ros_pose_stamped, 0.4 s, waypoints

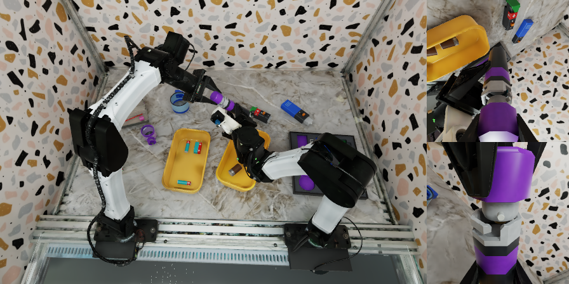R 368 -39 186, 98 20 -3, 16 -69 70, 35. L 367 22 251, 2 -78 -63, 81 -36 47, 35. Camera -136 0 842, 50 3 -87, 3 -100 -2
right_pose: {position: {x: 0.3677, y: -0.0391, z: 0.1864}, orientation: {x: 0.632, y: 0.339, z: 0.667, w: 0.199}}
right_gripper: {position: 0.0349}
left_pose: {position: {x: 0.3674, y: 0.0218, z: 0.2508}, orientation: {x: 0.803, y: 0.413, z: -0.185, w: 0.388}}
left_gripper: {position: 0.0349}

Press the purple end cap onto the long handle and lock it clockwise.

right_pose: {position: {x: 0.3666, y: -0.0356, z: 0.1934}, orientation: {x: 0.626, y: 0.337, z: 0.677, w: 0.191}}
right_gripper: {position: 0.0214}
left_pose: {position: {x: 0.3663, y: 0.0198, z: 0.2511}, orientation: {x: 0.807, y: 0.409, z: -0.185, w: 0.384}}
left_gripper: {position: 0.0211}
